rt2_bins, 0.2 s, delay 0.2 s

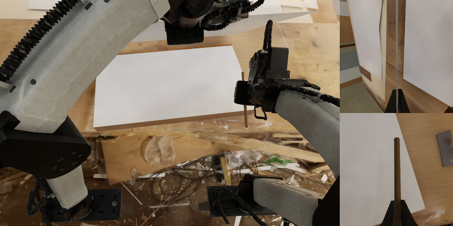R 308 -265 90, 52 -12 -84, -17 -99 3, 9. L 337 -38 338, 68 -1 -73, -73 -7 -68, 3. Camera -26 -1 617, 46 -3 -89, -3 -100 2

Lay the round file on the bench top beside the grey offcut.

0 136 110 129 128 128 131 255 128 128 128 128 128 128 255
